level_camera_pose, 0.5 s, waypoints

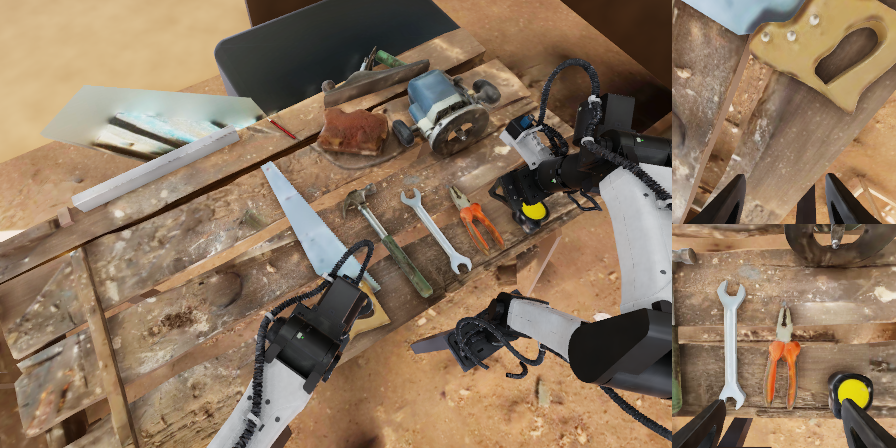R 345 594 334, -21 91 36, 87 1 49, 82. L -42 665 61, -7 98 20, 84 16 -52, 57. Camera 784, 0 92 38, 100 0 0
R586648334479591536587501549082 L490666265493598520584516448057

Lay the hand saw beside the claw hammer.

R586648333479591536587501549082 L457650253480592535592505540058
